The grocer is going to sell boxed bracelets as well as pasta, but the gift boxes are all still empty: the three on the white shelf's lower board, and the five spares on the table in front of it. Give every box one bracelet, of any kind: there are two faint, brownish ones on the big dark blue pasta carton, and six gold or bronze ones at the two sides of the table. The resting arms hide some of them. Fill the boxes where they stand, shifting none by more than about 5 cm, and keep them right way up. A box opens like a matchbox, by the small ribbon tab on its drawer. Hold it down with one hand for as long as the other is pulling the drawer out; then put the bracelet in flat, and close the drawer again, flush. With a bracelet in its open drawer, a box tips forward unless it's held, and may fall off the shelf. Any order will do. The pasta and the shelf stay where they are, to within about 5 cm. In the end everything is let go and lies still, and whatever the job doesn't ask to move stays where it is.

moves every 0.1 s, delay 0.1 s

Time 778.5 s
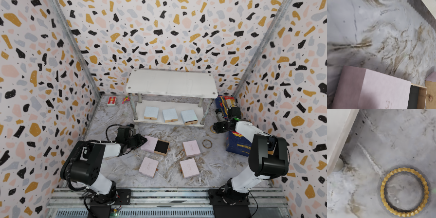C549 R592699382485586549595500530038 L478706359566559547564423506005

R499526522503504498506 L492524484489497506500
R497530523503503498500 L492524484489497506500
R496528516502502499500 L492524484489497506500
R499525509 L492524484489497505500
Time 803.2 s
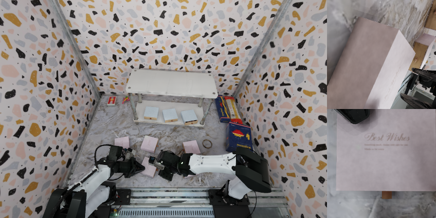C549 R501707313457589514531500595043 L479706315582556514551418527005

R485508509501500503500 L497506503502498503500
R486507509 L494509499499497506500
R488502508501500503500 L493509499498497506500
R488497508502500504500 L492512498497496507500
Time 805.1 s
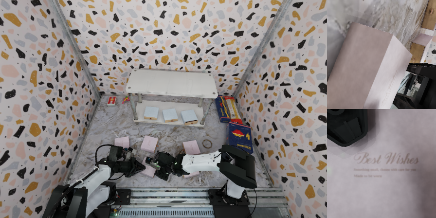C549 R496713315457589515532500595043 L480706315583554515549417525005

R496496504 L487522493494495512500
R496496504 L487522494494495512500
R496496504 L487522493494495512500
R496496504 L487522494494495512500
R497497503 L487522494495495512500
R497497503 L487522494494495512500
R497497503 L487521494495495512500
R497497503 L487522494494495512500
R497497503 L487522494495495512500
R497497503 L487522494494495512500
R496497503 L487521494495495512500
R496498503 L487522494495495512500
R496498502 L487521494495495512500
R496497502 L487522493494495512500
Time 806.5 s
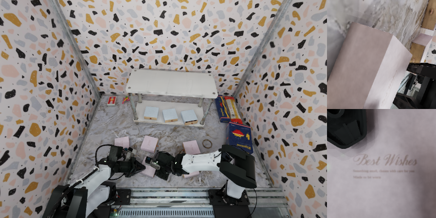C549 R496713315458589515531499595043 L480706315583554515549417525005

R496498502 L487522493494495512500
R496498502500500501460 L487522493494495512500
R496498502500500501460 L487522493494495512500
R501497499500499502478 L487522493494495512500
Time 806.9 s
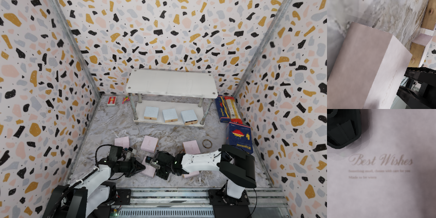C549 R496713316458590515532499595016 L480706315583554515549417525005

R507497497501500503491 L487522493494495512500
R518497493501500503491 L487522493494495512500
R528498489501500503491 L487522493494495512500
R537498486 L487522493494495512500
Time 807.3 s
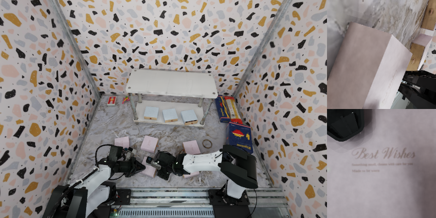C549 R498713315457589515531499595010 L480706315583554515550417525005

R538499485500500501491 L487522493494495512500
R538499485 L487522493494495512500
R537500484499500500491 L487522493494495512500
R532500486 L487522493494495512500
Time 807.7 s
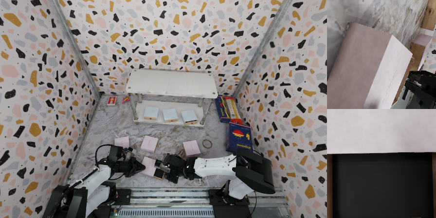C549 R510713312457589515531499595010 L480706315583554515550417525005

R527499488 L487522493494495512500
R518500491 L487522493494495512500
R512500494 L487522493494495512500
R510501494499500499515 L486522493494495512500
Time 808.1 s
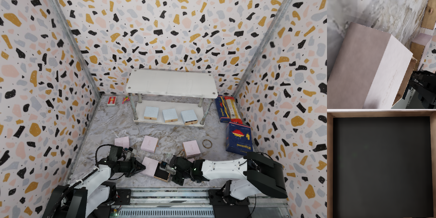C549 R515713310456589515531499595010 L480706315583554515550417525004

R510502494499500499515 L486522493494495512500
R510502494499500499512 L487522493494495512500
R511504494 L487522493494495512500
R511505494 L487522494494495512500
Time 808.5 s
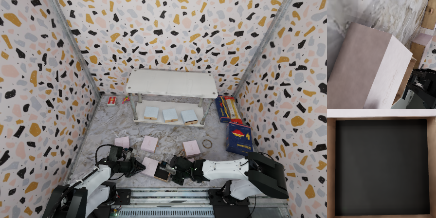C549 R515712310455588516531499595023 L480706315583554515550417525004

R511505494 L487522493494495512500
R520497490497500495500 L487522494494495512500
R529490487496500492500 L487521494494495512500
R539481491495499491500 L487522494494495512500
R543477496494497492500 L487521494494495512500
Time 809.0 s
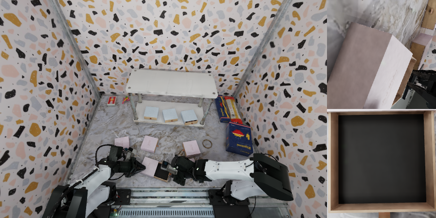C549 R518709309457589516532499595023 L480706315583554515550417525004

R537485497494497492500 L487521494494495512500
R539493498494495493500 L487521494494495512500
R541498501493494493500 L487521494495495512500
R541498503493494495500 L487521494495495512500
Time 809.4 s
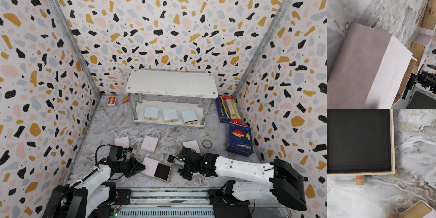C549 R528701316460590516533498594023 L480706315583554515550417525004

R539498505494494497505 L487521494494495512500
R537498504495493497505 L487522494494495512500
R535498505495493498500 L487522494494495512500
R534498506495493498505 L487521494494495512500
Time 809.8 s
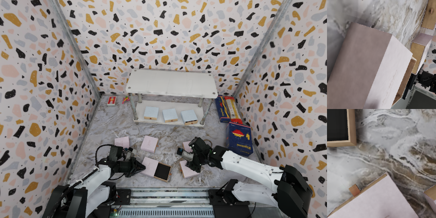C549 R539700323462591516535498594027 L480706315583554515550417525004

R534498506495493499505 L487521494494495512500
R533499506495493499500 L487521494495495512500
R532500505494493498500 L487521494495495512500
R531501505494493498500 L487521494494495512500
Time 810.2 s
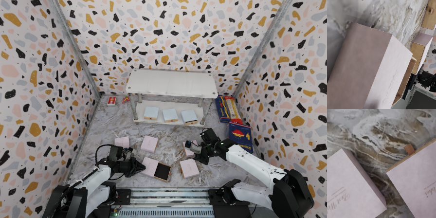C549 R550698332464592517536497593031 L480706315583554515550417525004

R531501505494494499500 L487522494494495512500
R531501506494495499508 L487522494494495512500
R530501506494495499508 L487521494494495512500
R529501506493496500500 L487521494494495512500
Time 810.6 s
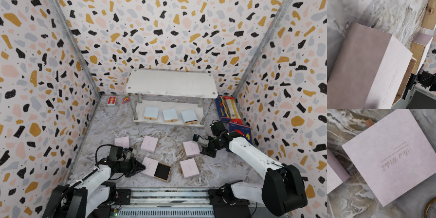C549 R564697343468593518538495593038 L480706315583554515550417525004

R527501506494496500500 L487521494495495512500
R523502504494496501500 L487521494495495512500
R518503501494496502500 L487521494494495512500
R513503497493496502500 L487522494494495512500
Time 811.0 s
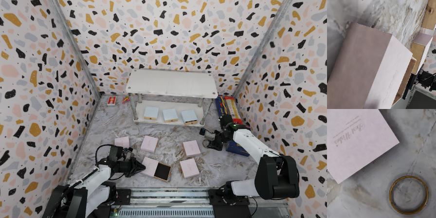C549 R574696351471594519539493592039 L480706315583554515550417525004

R506503493493496503500 L487522494494495512500
R501506491493497503500 L487521494494495512500
R499509489493497504500 L487521494494495512500
R498510489493498504500 L487521494495495512500
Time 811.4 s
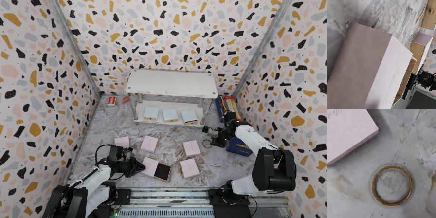C549 R578697354472594518537493593039 L480706315583554515550417525004

R497509491494499504500 L487521494494495512500
R496507493496499504500 L487521494494495512500
R496507494496499504500 L487522494494495512500
R497507494496499504500 L487521494494495512500
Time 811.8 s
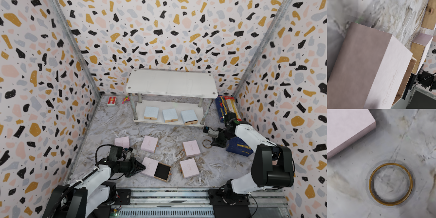C549 R580699355473595517537494593039 L480706315583554515550417525004

R496507493495499504500 L487521494494495512500
R494505491495499504500 L487521494495495512500
R493503490496499504500 L487521494495495512500
R492502488495499504500 L487521494494495512500
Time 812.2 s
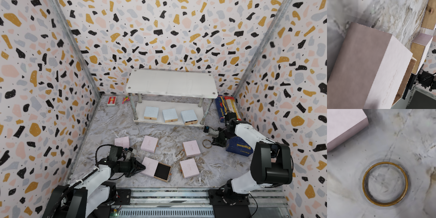C549 R581701357473595517537494593039 L480706315583554515550417525004

R492502487495500505500 L487522493494495512500
R492502487495500505500 L487522494494495512500
R492502487495500505500 L487521494494495512500
R492502487495499505500 L487522494494495512500
R491502486495499505500 L487521494494495512500
R491502486495499505500 L487521494494495512500
R491502486495499505500 L487521494495495512500
R491502486495499505500 L487521494495495512500
R491502486494499505500 L487521494494495512500
R491502486494499505500 L487522494494495512500
R491502486494500505500 L487522494494495512500
R491503486494500505500 L487521494494495512500
R491503486494500505500 L487521494494495512500
R491503486494500505500 L487521494494495512500
R491503486494500505500 L487521494495495512500
R491503486494500505500 L487521494495495512500
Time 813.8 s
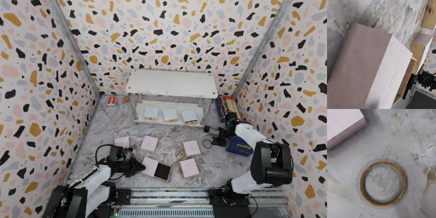C549 R581700357473594518537493593039 L480706315583554515550417525004

R492503486494500504500 L487521494494495512500
R494503487495500503500 L487522493494495512500
R496503490496500502500 L487522494494495512500
R497503491497500501500 L487521494494495512500
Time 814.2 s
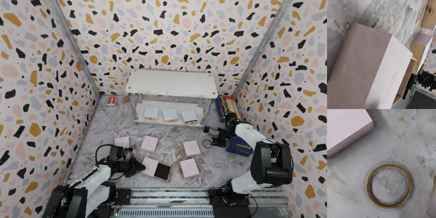C549 R580700356470594516536496593039 L480706315583554515550417525004

R497503492497500501500 L487522494494495512500
R497503492497500501500 L487521494494495512500
R492511496499500501509 L487521494494495512500
R486519501502501500509 L487521494495495512500
R482529500502501500505 L487521494495495512500
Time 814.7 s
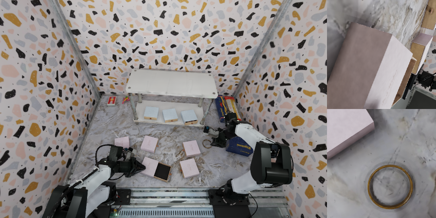C549 R579702356469594516537496593047 L480706315583554515550417525004

R481534499 L487521494494495512500
R488532499501501500500 L487522494494495512500
R494528500 L487522494494495512500
R498521500 L487521494494495512500
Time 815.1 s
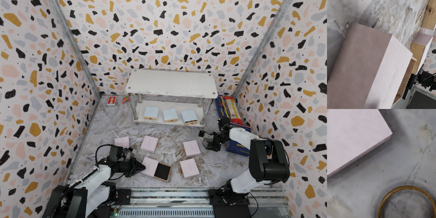C549 R574710354469594515536497593047 L480706315583554515550417525004

R498517499 L487521494494495512500
R498515498500500499500 L487521494494495512500
R498515496 L487521494495495512500
R499516491496500498500 L487521494495495512500
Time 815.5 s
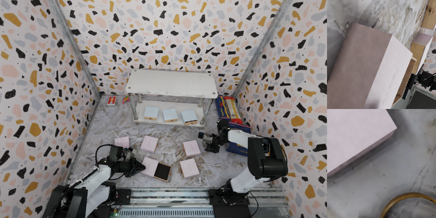C549 R574714354468594516536496593047 L480706315583554515550417525004

R499519487493500498500 L487521494494495512500
R499519487494500498460 L487522494494495512500
R499519487494500498460 L487522494494495512500
R501517491496500497472 L487521494494495512500
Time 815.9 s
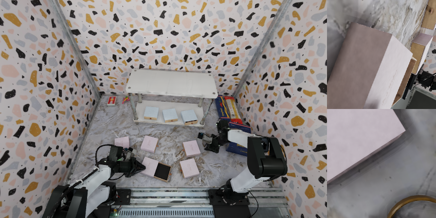C549 R573715353466593514536499593017 L480706315583554515550417525004

R500500500500500500504 L487521494495495512500
R500500500500500500505 L487521494495495512500
L487521494494495512500
L487522494494495512500
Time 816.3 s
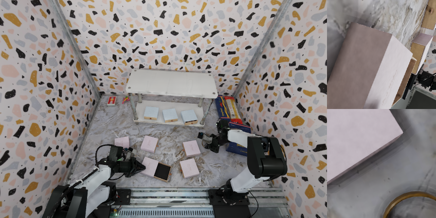C549 R573715353466593514536499593008 L480706315583554515550417525004

L487522494494495512500
R499502499500500500492 L487521494494495512500
R500503499500500500492 L487521494494495512500
R500493493496500500500 L487521494495495512500
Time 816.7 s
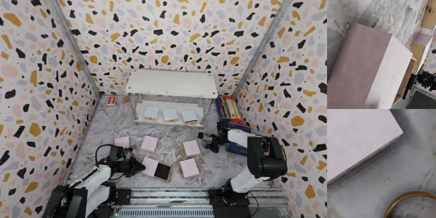C549 R573715353466593514536499593004 L480706315583554515550417525004

R499483487493500499500 L487521494495495512500
R492468482493500498500 L487521494494495512500
R486457480494501497497 L487522494494495512500
R475460477496502496497 L487522494494495512500
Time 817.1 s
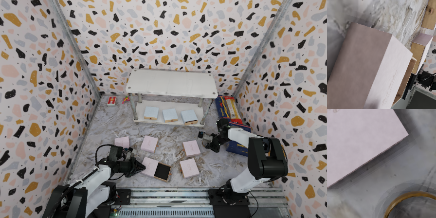C549 R572710351466594510536503593004 L480706315583554515550417525004

R470470475497503496497 L487521494494495512500
R470482474496505495497 L487521494494495512500
R470489476497506496497 L487521494495495512500
R469492478498506496497 L487521494495495512500
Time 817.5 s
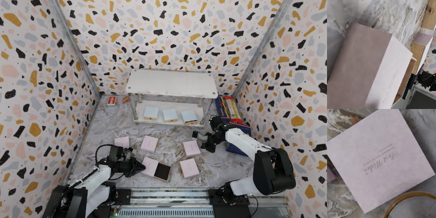C549 R561700345468594509533503594004 L480706315583554515550417525004

R468494479499506496497 L487521494494495512500
R480497485500506497497 L487522494494495512500
R481498485500507497497 L487522494494495512500
R478498483500506497497 L487521494494495512500
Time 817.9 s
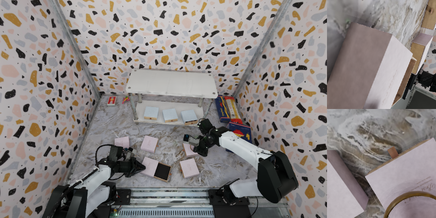C549 R549697339469595507533504594004 L480706315583554515550417525004

R470497478499504497497 L487521494494495512500
R478497483500504497497 L487521494495495512500
R479495486500506497497 L487521494495495512500
R475494486501505497497 L487521494494495512500
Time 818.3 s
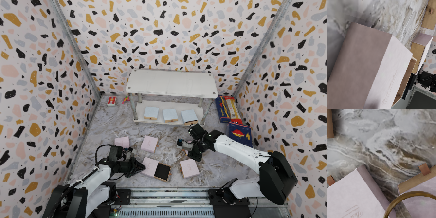C549 R540698330472596504534506594004 L480706315583554515550417525004

R467492483501503498497 L487522494494495512500
R474494488501504498497 L487522494494495512500
R476495489501505498497 L487521494494495512500
R473495488501504498497 L487521494494495512500
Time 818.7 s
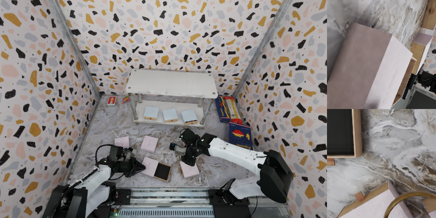C549 R531696324473596503532506595004 L480706315583554515550417525004

R466494483500502498497 L487521494495495512500
R473495489501503498497 L487521494495495512500
R474496489501504498497 L487521494494495512500
R474496488501504498497 L487522494494495512500
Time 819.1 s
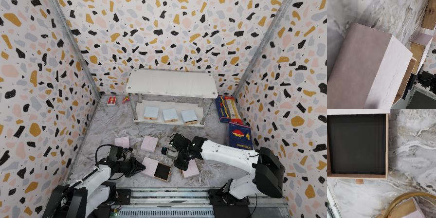C549 R521695318474597500530508595004 L480706315583554515550417525004

R470496486501503499497 L487522494494495512500
R472496488 L487521494494495512500
R484497495502503499497 L487521494494495512500
R487500497502503499497 L487521494495495512500
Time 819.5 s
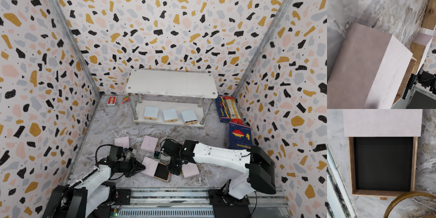C549 R512695312475597498530509595004 L480706315583554515550417525004

R489503498503503499497 L487521494495495512500
R487504497503502500497 L487521494494495512500
R487503498503501500497 L487522494494495512500
R487501501504501502497 L487522494494495512500
